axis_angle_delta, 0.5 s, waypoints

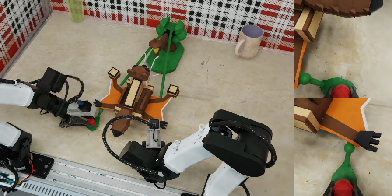R 159 -86 34, 81 21 -55, 26 -97 1, 24. L 183 141 38, 18 -74 -64, -98 -7 -20, 24. Camera -397 -216 952, 62 17 -77, 27 -96 0

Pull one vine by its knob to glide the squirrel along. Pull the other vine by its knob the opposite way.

right position: 0.1 -0.7 0.1; rotation: -0.79 -0.57 -0.21 1.3; gripper: 2.0
left position: -0.2 -0.1 0.0; rotation: -0.33 0.04 -0.94 1.2; gripper: 2.0
